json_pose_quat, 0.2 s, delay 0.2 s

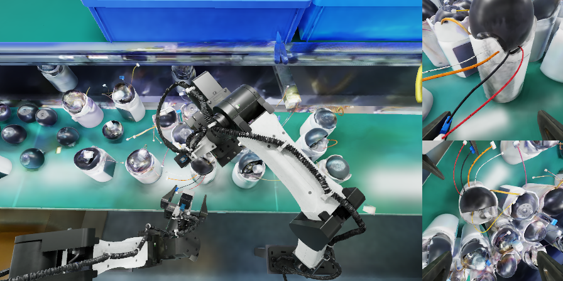R 289 -22 238, 13 24 -96, 72 64 26, 94. L 186 36 60, 92 -25 -31, -29 -95 -9, 94. Camera 43 -33 825, 39 1 -92, 1 -100 0
{"right": {"position": [0.289, -0.022, 0.238], "rotation": [0.012, 0.399, 0.906, 0.139], "gripper": 0.094}, "left": {"position": [0.186, 0.036, 0.060], "rotation": [0.049, 0.797, -0.146, 0.583], "gripper": 0.094}}

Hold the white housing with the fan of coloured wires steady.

{"right": {"position": [0.281, -0.010, 0.208], "rotation": [0.002, 0.329, 0.940, 0.088]}, "left": {"position": [0.200, 0.020, 0.060], "rotation": [0.084, 0.757, -0.109, 0.638]}}
